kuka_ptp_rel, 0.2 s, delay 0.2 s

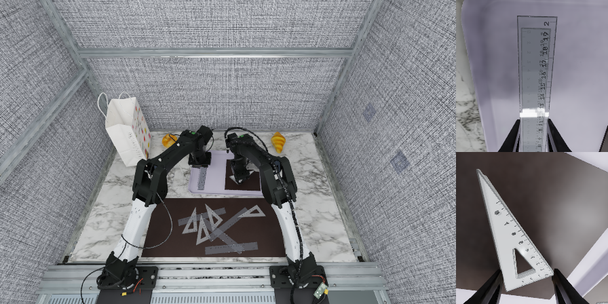R joints 25 136 116 -70 -2 100, 412 -107 26, -4 2 -100, -97 -25 4, 54. L joints -27 144 131 -67 -1 -24, 468 69 40, 15 -6 -99, -5 -100 5, 27. Camera -126 -52 876, 64 0 -77, -1 -100 0

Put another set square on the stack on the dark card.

R: PTP_REL {A1 -0.01, A2 0.06, A3 -0.06, A4 0.12, A5 -0.01, A6 0.00}
R: GRIP(43.1)
L: PTP_REL {A1 -0.04, A2 0.03, A3 -0.06, A4 0.08, A5 0.00, A6 -0.04}
L: GRIP(15.8)
